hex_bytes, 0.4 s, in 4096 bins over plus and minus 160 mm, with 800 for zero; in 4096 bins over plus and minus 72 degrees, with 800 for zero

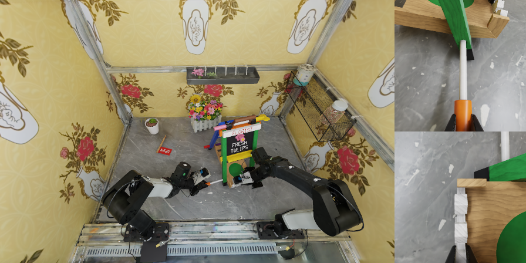R 226 825 351, -44 90 3, -25 -16 95, 10. L 30 839 349, 79 58 18, 28 -8 -96, 16. Camera 889, -1 76 65, 100 1 0

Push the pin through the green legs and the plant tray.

7FF8107F97FB804801E9681B7E882A7E9802813D9A
